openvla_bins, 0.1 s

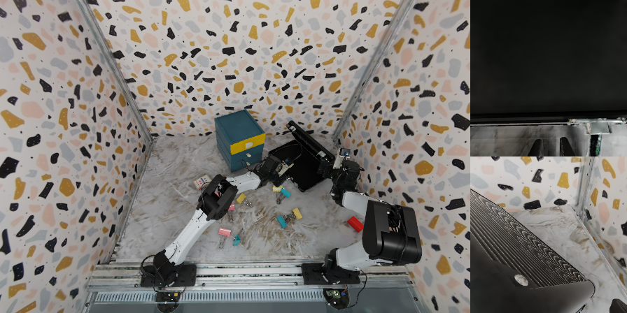R 450 30 898, 21 -48 85, 97 17 -14, 89. L 252 99 1019, 69 5 72, 50 68 -53, 11. Camera 877, -1 -64 -77

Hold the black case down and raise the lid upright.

139 120 129 129 128 128 255 128 128 128 128 128 128 28
